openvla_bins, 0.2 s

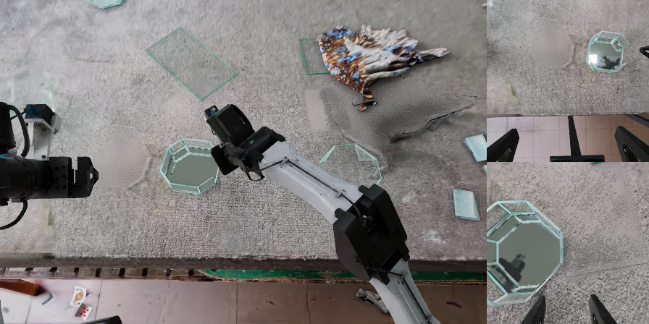R -40 -23 890, -27 -1 96, 83 -50 23, 44. L -316 26 640, 6 2 100, 100 -2 -6, 95. Camera 867, -5 -47 -88

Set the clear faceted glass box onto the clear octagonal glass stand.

124 128 132 129 128 127 119 128 128 128 128 128 128 255
